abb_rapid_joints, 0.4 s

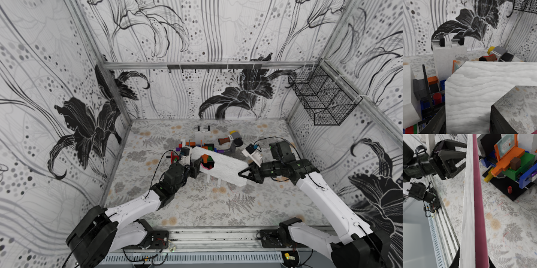R joints 17 63 56 -49 -47 -11, 206 -115 232, 15 81 -56, 74 -47 -48, 14. L joints -41 67 27 25 -10 -14, 303 87 197, 84 -48 -24, -46 -88 16, 46. Camera -129 58 895, 64 0 -77, -1 -100 -1
T_ROB_R: MoveAbsJ [16.9,63.0,55.7,-49.1,-47.4,-11.5], vmax, fine, tool0;
T_ROB_R: g_MoveTo 14.4;
T_ROB_L: MoveAbsJ [-41.0,66.8,26.7,24.8,-10.0,-14.1], vmax, fine, tool0;
T_ROB_L: g_MoveTo 46.0;

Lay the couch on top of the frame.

T_ROB_R: MoveAbsJ [17.0,63.3,55.5,-48.9,-47.6,-12.0], vmax, fine, tool0;
T_ROB_R: g_MoveTo 0.0;
T_ROB_L: MoveAbsJ [-40.9,66.7,26.8,25.0,-10.3,-14.3], vmax, fine, tool0;
T_ROB_L: g_MoveTo 7.7;
